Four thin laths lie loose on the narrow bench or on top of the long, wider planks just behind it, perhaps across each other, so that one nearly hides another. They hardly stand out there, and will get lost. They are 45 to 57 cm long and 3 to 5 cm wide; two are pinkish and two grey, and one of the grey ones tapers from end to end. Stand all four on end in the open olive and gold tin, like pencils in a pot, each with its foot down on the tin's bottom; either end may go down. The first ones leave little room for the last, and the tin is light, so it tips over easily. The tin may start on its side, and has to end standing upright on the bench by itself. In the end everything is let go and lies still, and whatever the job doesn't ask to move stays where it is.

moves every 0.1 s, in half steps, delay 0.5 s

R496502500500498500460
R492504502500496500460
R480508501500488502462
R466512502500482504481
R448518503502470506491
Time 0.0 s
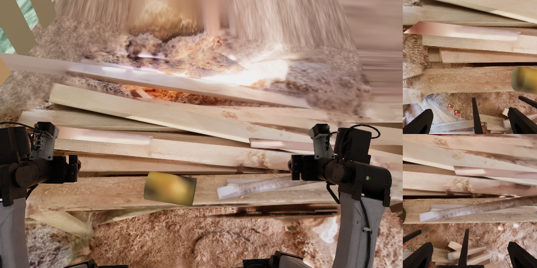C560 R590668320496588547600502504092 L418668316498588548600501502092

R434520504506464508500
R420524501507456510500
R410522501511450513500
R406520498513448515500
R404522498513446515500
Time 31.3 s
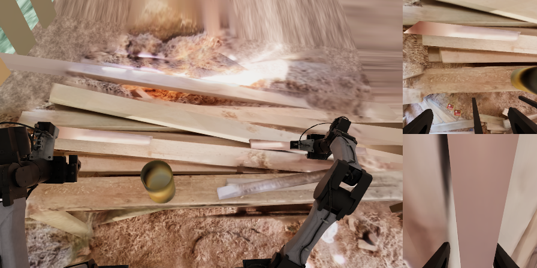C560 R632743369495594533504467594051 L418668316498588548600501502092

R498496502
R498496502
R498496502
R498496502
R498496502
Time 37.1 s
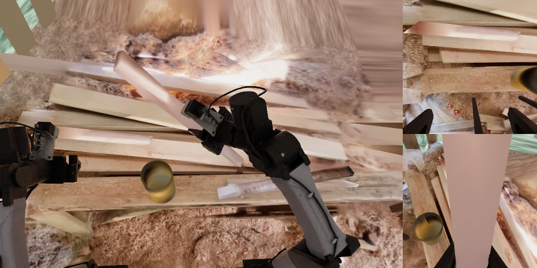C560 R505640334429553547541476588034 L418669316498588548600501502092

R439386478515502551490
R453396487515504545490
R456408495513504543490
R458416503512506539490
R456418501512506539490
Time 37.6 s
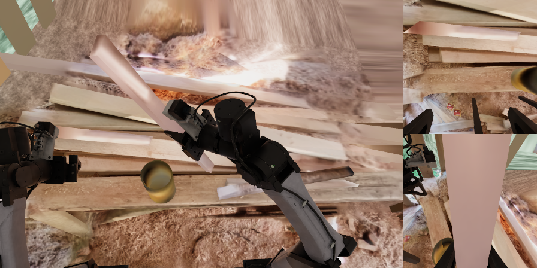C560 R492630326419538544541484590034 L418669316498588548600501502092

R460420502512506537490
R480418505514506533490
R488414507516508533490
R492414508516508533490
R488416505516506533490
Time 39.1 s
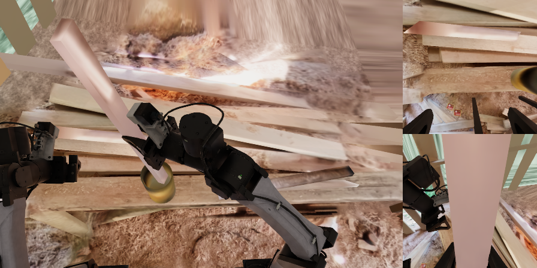C560 R471623319410521539539498592034 L418669316498588548600501502092

R508430508517506523490
R506434508515506523490
R508442506513504519490
R506450502511504517490
R506460500507502512490
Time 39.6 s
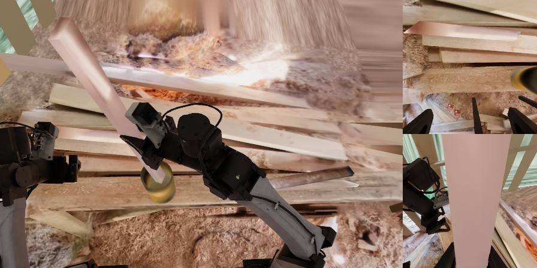C560 R470623319410519539540498592034 L418669316498588548600501502092

R506474498506500508490
R504484496
R504494496
R504498496
R504500496
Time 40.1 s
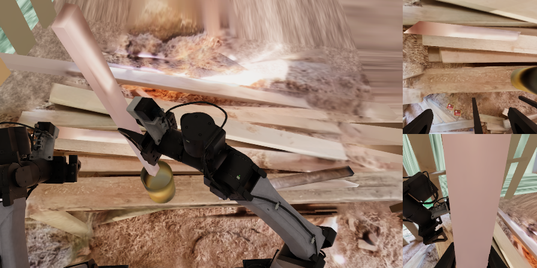C560 R470617320410511542542497591034 L418669316498588548600501502092

R504500496
R504500496
R504500496
R504500496
R504500496
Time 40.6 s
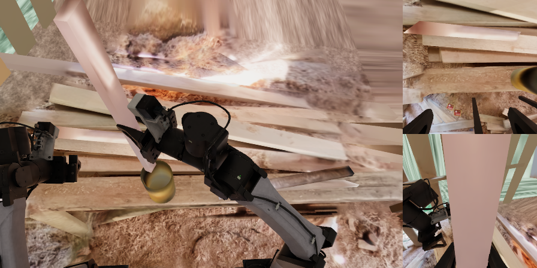C560 R471614320410507543543496590034 L418669316498588548600501502092

R504500496
R502500496
R502502496
R502504498
R500506500
R498508500
R496510500
R496510502
R496508498500496500490
R494506496502492502490
R494514494502488504490
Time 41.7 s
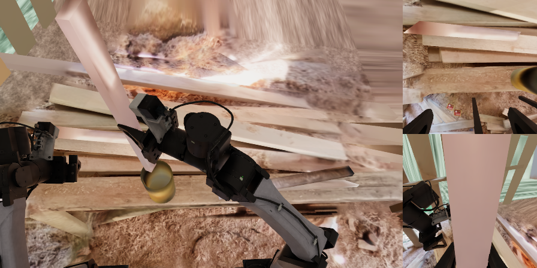C560 R471613320410506543543496590034 L418669316498588548600501502092

R496514492506484508490
R504522498507486510490
R508524504509490513490
R508528508511494515490
R506530506511498515490
R505536510513500515490
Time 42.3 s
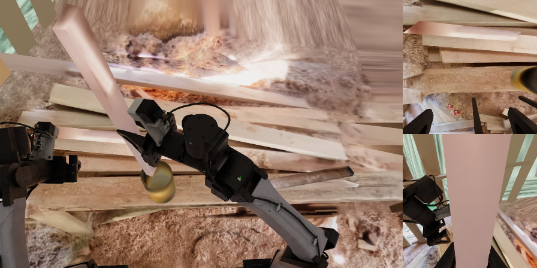C560 R470617318408509538538497592034 L418669316498588548600501502092

R505540512513500517490
R505542518513500517490
R503542522513500517490
R501522518515502517490
R501522518515502517490
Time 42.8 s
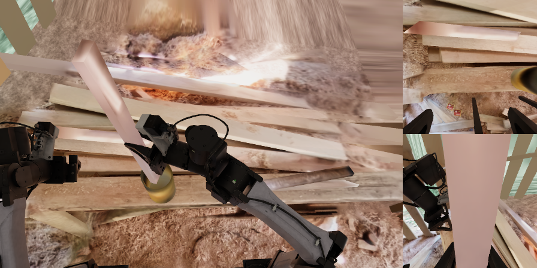C560 R471632318406510533533498594034 L418669316498588548600501502092

R503528518515500517490
R503532520513500515490
R503544524509502511490
R499550524508502508490
R494562526506502504490
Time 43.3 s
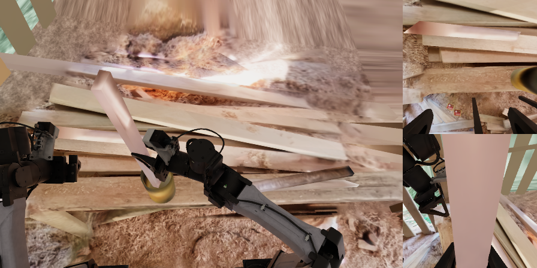C560 R471648320406508533533498595034 L418669316498588548600501502092

R492552526
R490558527
R490560527500502500490
R492566528
R492564526
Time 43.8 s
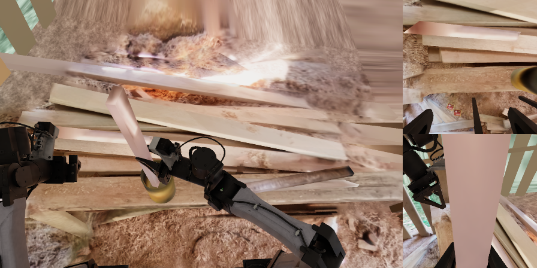C560 R472658321406504533532497595034 L418669316498588548600501502092

R493556524498502498490
R493548522
R493542522
R495544522
R495548522
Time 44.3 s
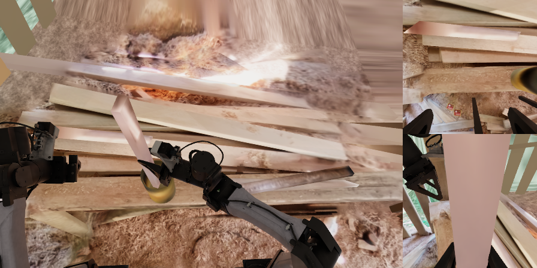C560 R472666323406504533532497595034 L418669316498588548600501502092

R495546522
R495544522
R495542520
R495538520
R495536518
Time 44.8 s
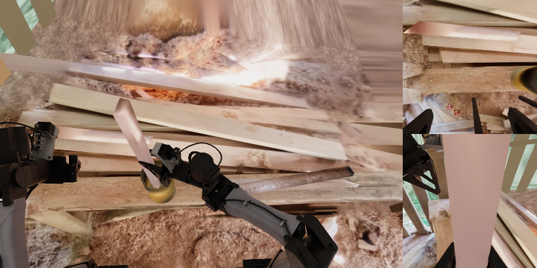C560 R472670323405504532532497595034 L418669316498588548600501502092

R495534518
R495532518
R495534518
R495534518
R497532514
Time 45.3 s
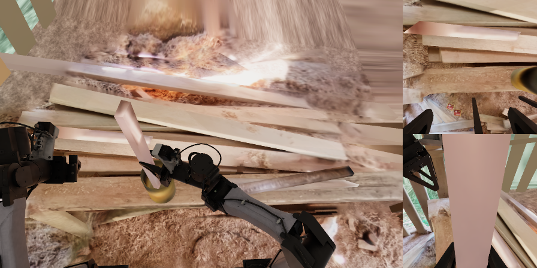C560 R472672324405504532532497595034 L418669316498588548600501502092

R500518508
hold
hold
hold
hold
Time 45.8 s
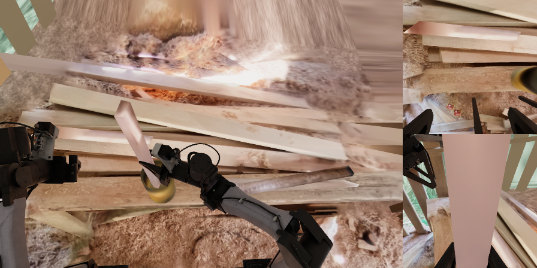C560 R471675325406505533533497594034 L418669316498588548600501502092

hold
R500502502500500498514
R500502500500500498512
R500500500500500498510
R500506500
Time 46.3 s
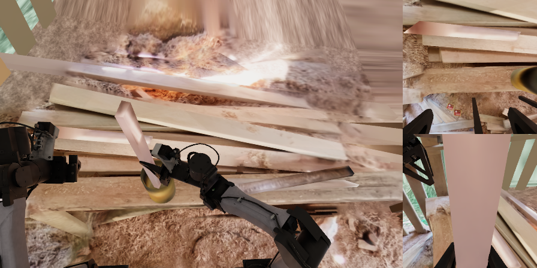C560 R471676326406505533533497594034 L418669316498588548600501502092

R500508500
R500508500
R500508500
R500508500
R502508498
R504506498
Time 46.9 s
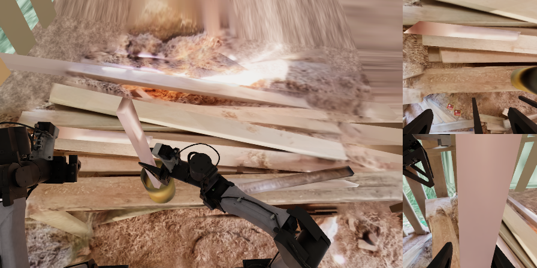C560 R471675326406503533533497594045 L418669316498588548600501502092

R516502493
R529498488
R551492477
R570486468
R584478467498502504500
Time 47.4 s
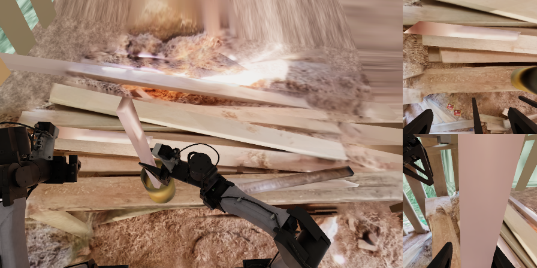C560 R471676326406505533533497594045 L418669316498588548600501502092

R588476469496504504500
R589488481488510503500
R587498491480514503500
R582512509470520502500
R577522519464524502500
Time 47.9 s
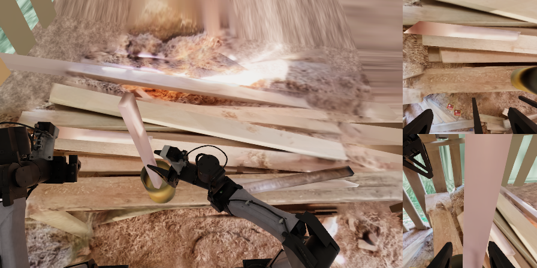C560 R479677325406507535534497594045 L418669316498588548600501502092

R574530528458528503500
R574536532454532503500
R578540535454536503500
R580540535454540505500
R582540533454540505500
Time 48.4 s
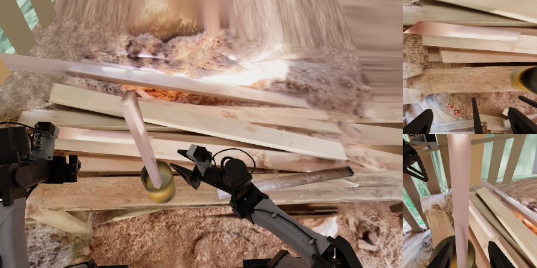C560 R496673325410507543543503590045 L418669316498588548600501502092

R582542531454542505500
R583544527455542507500
R581540525457542507500
R583536523459542508500
R583536521459544508500
